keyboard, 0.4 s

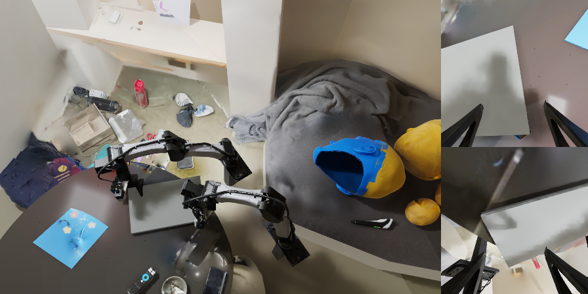R -101 1747 587, -26 96 11, -97 -26 -2, 91. L -399 1774 643, 17 81 -56, -98 19 -3, 92. Camera 1821, 0 90 44, 100 0 0

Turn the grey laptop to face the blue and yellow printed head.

R> a1 f24 s3 k1 q3 L> d7 f8 w2 i1 q1 l2
